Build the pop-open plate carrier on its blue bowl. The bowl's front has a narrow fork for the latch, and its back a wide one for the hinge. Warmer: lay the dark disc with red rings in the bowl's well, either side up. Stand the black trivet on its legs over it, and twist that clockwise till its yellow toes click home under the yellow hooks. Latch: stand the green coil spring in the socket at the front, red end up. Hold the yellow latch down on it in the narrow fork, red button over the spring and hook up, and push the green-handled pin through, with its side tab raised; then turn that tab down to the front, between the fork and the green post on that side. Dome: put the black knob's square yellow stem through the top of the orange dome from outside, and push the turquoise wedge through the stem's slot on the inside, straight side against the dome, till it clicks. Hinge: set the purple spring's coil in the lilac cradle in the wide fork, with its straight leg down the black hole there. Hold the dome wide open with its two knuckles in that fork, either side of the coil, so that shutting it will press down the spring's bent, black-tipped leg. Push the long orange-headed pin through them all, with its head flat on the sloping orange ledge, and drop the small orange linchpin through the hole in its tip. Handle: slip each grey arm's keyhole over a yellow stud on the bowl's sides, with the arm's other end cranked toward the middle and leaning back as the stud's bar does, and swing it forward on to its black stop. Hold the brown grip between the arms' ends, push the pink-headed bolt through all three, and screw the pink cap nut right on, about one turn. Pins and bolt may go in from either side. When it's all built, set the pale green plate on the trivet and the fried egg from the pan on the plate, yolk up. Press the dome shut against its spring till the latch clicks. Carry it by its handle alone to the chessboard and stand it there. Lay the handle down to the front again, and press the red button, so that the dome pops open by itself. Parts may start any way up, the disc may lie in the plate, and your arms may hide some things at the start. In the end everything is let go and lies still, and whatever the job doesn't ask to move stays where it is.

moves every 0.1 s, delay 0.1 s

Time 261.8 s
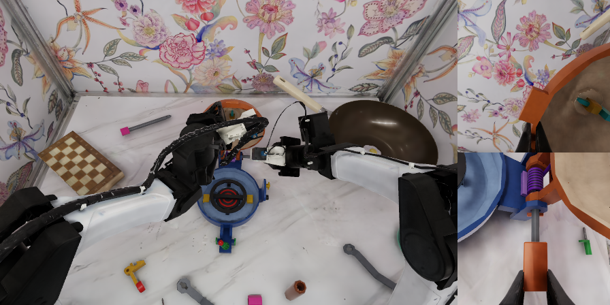C555 R528660360445571544503449586024 L497613365516500599540591493004

hold
hold
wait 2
R498499501501500501490 L500501499
R497498501502499502490 L500501498
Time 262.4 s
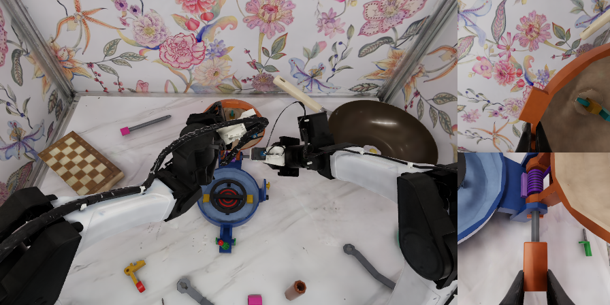C555 R527660360445571544503449586024 L497613365516500599540591493004

R498499501501500501490 L500501498
R498500500 L500501498
R497500500 L500500498
R497500500
R496500500 L499499500
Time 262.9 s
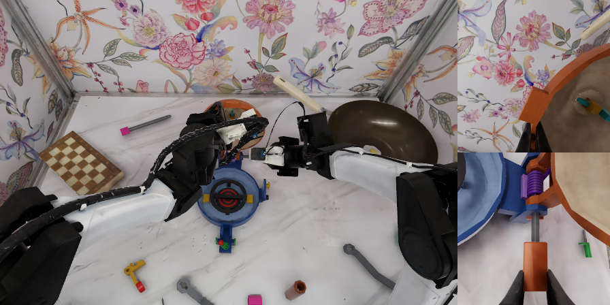C555 R527660361445571544502448586024 L497613365516500599540591494004

R496500500 L497499502
R496500500 L497499502
R495500500 L498498502
R495500501 L499499502
R494500501 L499500502
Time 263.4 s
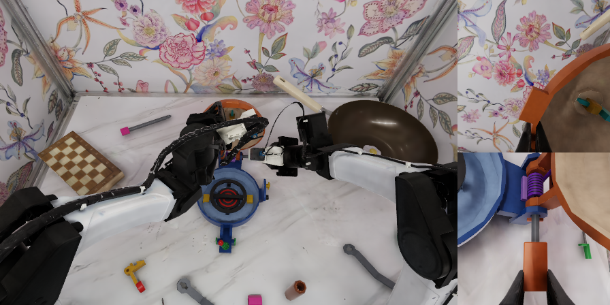C555 R526660361444570544502448585024 L497613365517500599540591494005

R494500501 L500501500
R494500501 L502501499
R494500501 L501502498
R495500501 L500503498
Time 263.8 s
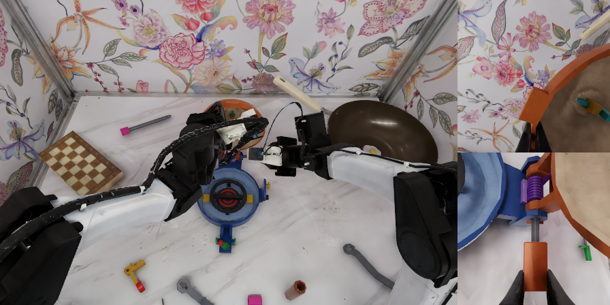C555 R525661361444570544502448586024 L497613365517500599540591494005

R495500501 L499503498
R495500501 L499503498
R494500501 L499502498
R494500501 L499501498
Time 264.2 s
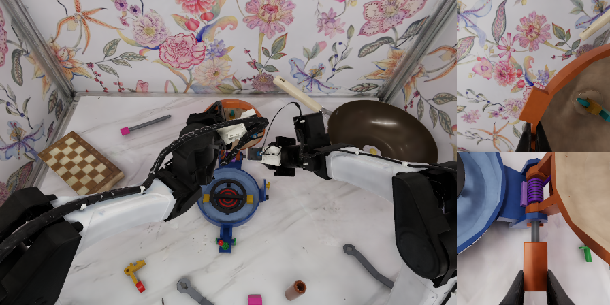C555 R524661361444570544502448586024 L497613365517500599540591494005

R494500501 L498501500
R494500500 L496501501
R495500500 L496501501
R495500500 L497501501
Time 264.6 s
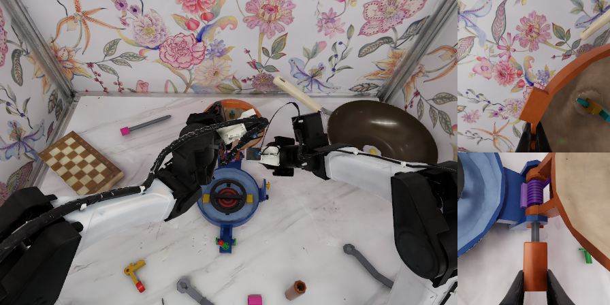C555 R523661361444570544502448586024 L497613365517500599540591494005

R497500500
R497500500
R497500500
R498500500
R498500500
hold
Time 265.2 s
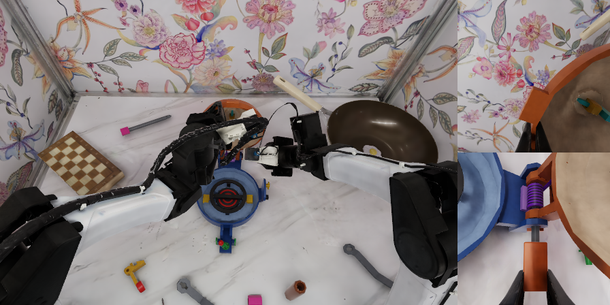C555 R522660361444570544503448585024 L497613365517500599540591494005

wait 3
R499500501
hold
R497500501
R496500501
R496500501
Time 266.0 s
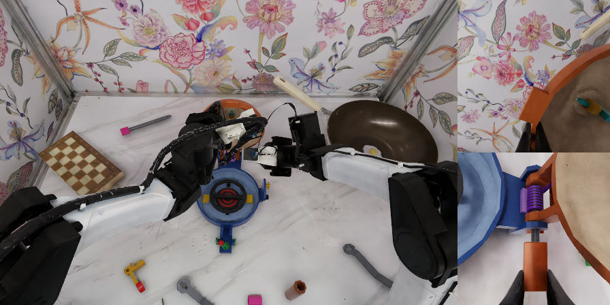C555 R522660361444570545503448585024 L496613365517500599541591493005

R496500501
R497500501
R497500501
R497500501
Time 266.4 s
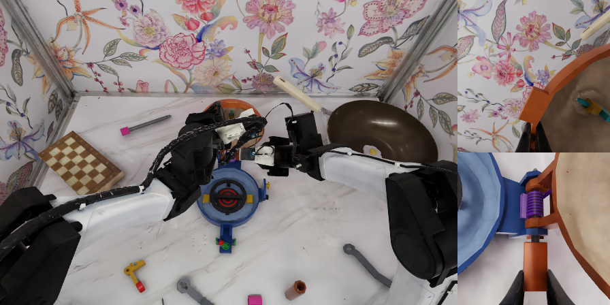C555 R520660361444570545503448585024 L496613365517500599541591493005

R497500501
R498500501
R498500501
R498500501
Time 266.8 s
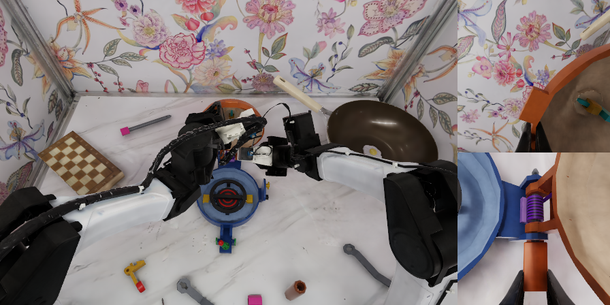C555 R519660361444570544503448585024 L496613365517500599541591493005

R498500501
R497500501
R497500501
hold
hold
